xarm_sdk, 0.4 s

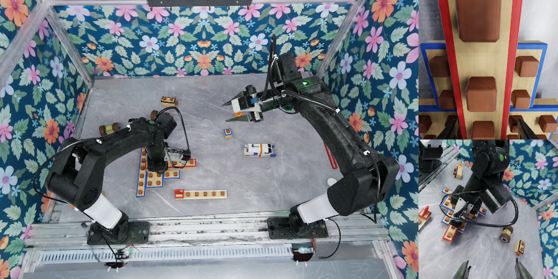R 272 -64 329, 1 90 -44, 84 23 50, 43. L 233 174 59, -2 0 -100, -100 -2 2, 53. Camera -148 10 877, 51 -2 -86, -3 -100 1
right.set_servo_cartesian([271.8, -64.2, 328.6, 131.3, -48.8, 145.8])
right.set_gripper_position(382)
left.set_servo_cartesian([232.5, 173.6, 58.8, 179.1, 0.1, -88.9])
left.set_gripper_position(465)

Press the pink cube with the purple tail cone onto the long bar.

right.set_servo_cartesian([271.8, -64.2, 328.4, 131.4, -48.8, 145.7])
right.set_gripper_position(372)
left.set_servo_cartesian([235.7, 172.9, 74.6, 180.7, -0.5, -88.7])
left.set_gripper_position(473)
